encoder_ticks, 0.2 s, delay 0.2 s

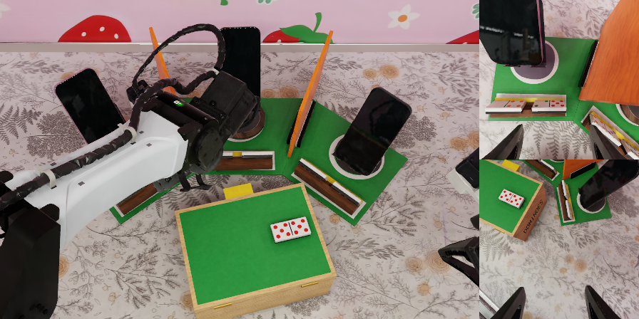R joints -5 60 60 -65 -24 -40, 232 -260 216, 43 37 -82, 64 -77 -1, 62. L joints -35 122 96 -50 -34 -71, 428 120 100, 49 33 -80, 63 -77 6, 68. Camera 6 7 759, 53 0 -85, 0 -100 0
1988,2727,2726,1311,1777,1591,62,1644,3438,3146,1480,1663,1242,68

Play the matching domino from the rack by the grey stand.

1988,2727,2726,1311,1777,1591,62,1670,3459,3123,1536,1684,1265,68
